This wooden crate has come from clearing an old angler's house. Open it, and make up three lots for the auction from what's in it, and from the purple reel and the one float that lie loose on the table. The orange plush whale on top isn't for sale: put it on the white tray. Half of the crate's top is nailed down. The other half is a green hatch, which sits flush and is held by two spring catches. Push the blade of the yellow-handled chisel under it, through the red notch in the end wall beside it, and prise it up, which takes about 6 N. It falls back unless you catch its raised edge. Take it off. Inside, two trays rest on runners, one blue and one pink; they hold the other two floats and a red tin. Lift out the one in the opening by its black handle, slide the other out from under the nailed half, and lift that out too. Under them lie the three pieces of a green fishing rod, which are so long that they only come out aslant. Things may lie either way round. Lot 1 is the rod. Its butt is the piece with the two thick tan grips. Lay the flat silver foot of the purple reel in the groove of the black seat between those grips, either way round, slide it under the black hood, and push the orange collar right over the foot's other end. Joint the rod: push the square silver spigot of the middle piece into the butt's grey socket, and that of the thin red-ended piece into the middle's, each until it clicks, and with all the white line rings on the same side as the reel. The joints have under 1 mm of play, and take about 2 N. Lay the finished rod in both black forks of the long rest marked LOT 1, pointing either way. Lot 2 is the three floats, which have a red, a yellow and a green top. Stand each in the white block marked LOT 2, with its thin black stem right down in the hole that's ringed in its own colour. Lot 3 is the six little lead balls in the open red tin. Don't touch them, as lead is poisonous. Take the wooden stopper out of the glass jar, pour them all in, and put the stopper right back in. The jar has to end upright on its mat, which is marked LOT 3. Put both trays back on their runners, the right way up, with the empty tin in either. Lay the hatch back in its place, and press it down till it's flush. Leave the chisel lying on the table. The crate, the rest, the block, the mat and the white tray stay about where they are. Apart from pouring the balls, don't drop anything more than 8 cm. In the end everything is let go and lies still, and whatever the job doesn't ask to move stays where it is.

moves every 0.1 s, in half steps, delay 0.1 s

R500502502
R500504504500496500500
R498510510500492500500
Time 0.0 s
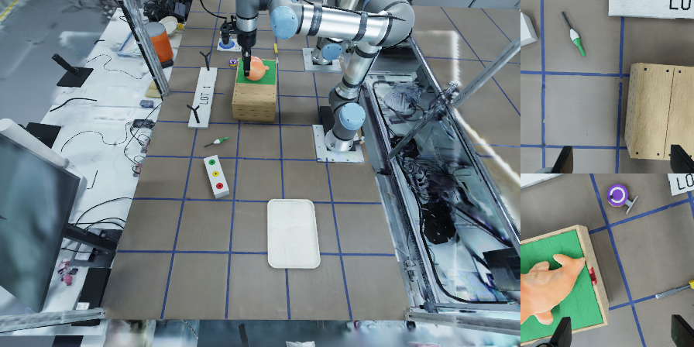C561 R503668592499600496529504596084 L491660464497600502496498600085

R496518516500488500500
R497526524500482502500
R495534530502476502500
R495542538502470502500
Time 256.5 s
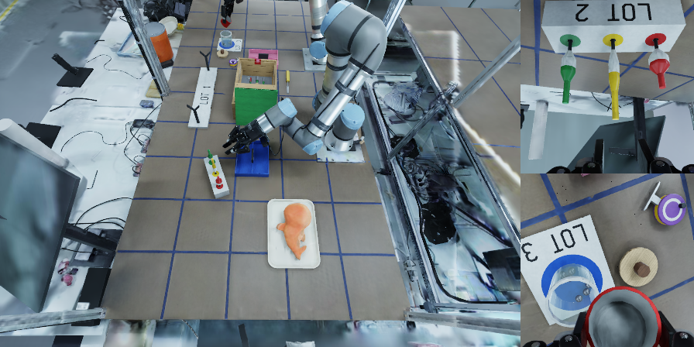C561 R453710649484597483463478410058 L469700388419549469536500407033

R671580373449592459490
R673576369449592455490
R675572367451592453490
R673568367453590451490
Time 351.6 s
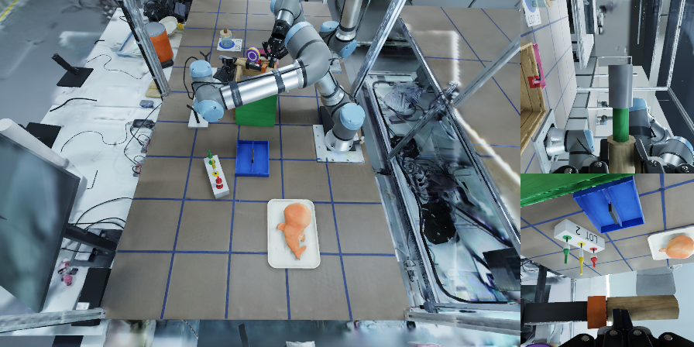C561 R516663476471552419594499466000 L477665488535502594500400502024

R496504496
R494504496
R494502498502502500500
R494502500
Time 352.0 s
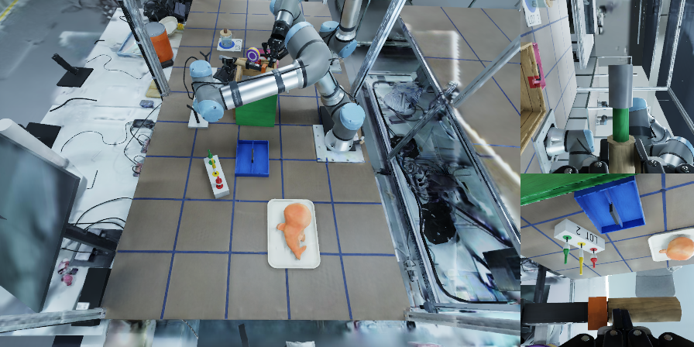C561 R516663475472552420594500467000 L477665488535502594500400502024

R492502502
R492502502
R492502502
R492502504
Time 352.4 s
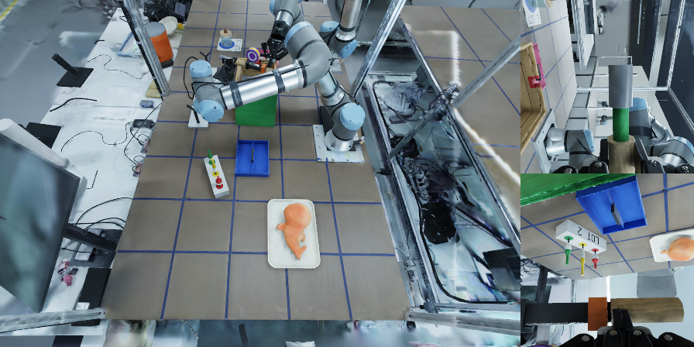C561 R515663475471553420594500466000 L477665488535502594500400502024

R490502504
R490500506
R490500506
R490500506
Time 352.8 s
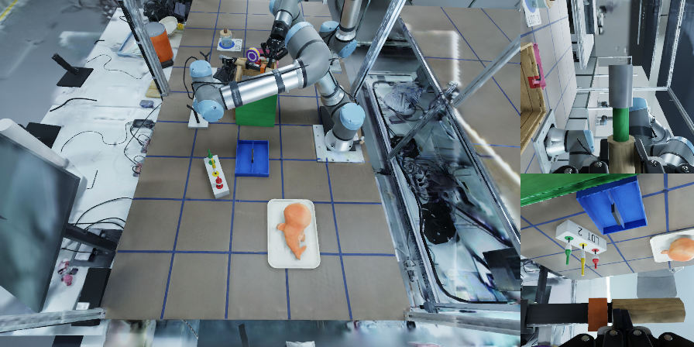C561 R515663475471553420594500466000 L477665488535502594500400502024

R490500506
R490500504
R492500504
R490500504
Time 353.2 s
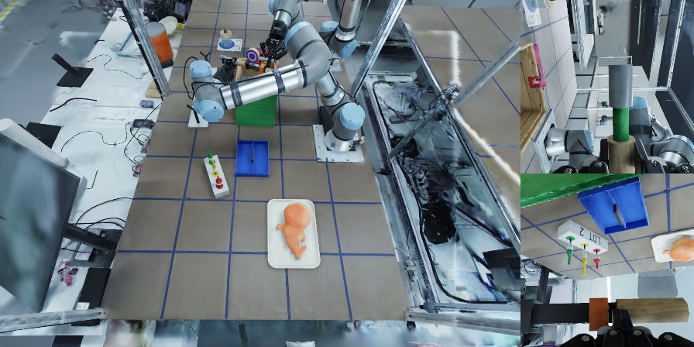C561 R514663476471553420594500466000 L477665488535502594500400502024

R492500504
R492500504
R492500504
R492500504
